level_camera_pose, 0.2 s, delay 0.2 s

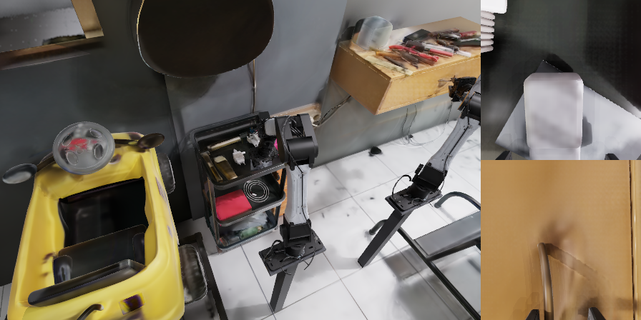R 938 690 1104, 6 22 97, 8 97 -23, 32. L 85 881 802, -11 98 19, 88 1 47, 57. Camera 912, 0 73 68, 100 0 0
R734673526506522597508597477032 L521720451489598519588501547057

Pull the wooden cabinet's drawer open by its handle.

R734672531508521597508597478032 L520722451489597520588501547056
